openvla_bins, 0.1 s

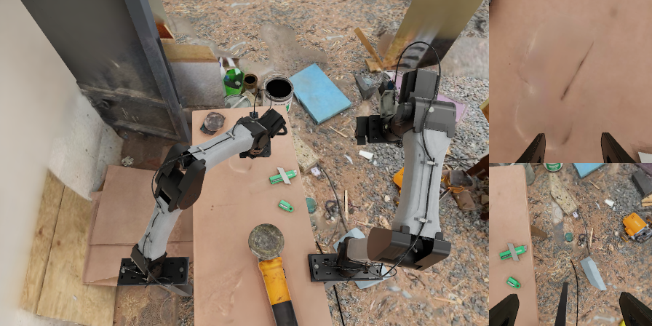R 341 -76 785, 1 4 100, 100 -2 -1, 92. L 30 -45 1052, -3 10 99, 100 -3 4, 52. Camera 967, -2 -49 -87

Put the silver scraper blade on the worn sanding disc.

128 128 128 128 128 128 255 137 134 123 129 125 122 122
